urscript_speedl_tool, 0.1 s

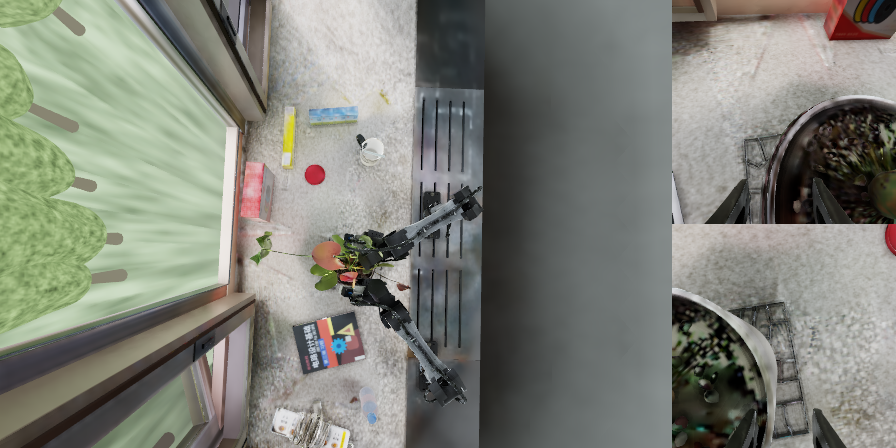R 92 1267 26, -45 88 13, 25 -1 97, 38. L 42 1271 -131, -74 62 26, 24 -11 96, 44. Camera 1437, 0 100 7, 100 0 0

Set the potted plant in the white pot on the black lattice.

speedl(in_tool([0.000, 0.000, 0.000, 0.00, 0.00, 0.00]), a=5) # right
rq_move(149) # right
speedl(in_tool([0.002, -0.004, 0.004, -0.03, 0.01, -0.03]), a=5) # left
rq_move(134) # left
